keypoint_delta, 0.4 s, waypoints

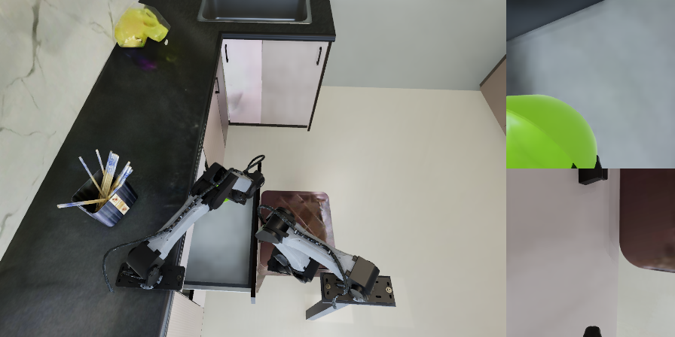R 60 1194 290, -52 81 26, 83 55 -5, 0. L -115 1169 592, -45 83 33, 82 53 -21, 5. Camera 907, -1 84 54, 100 1 0

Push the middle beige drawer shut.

R500500500500500500500500500 L505421511508504493515512490
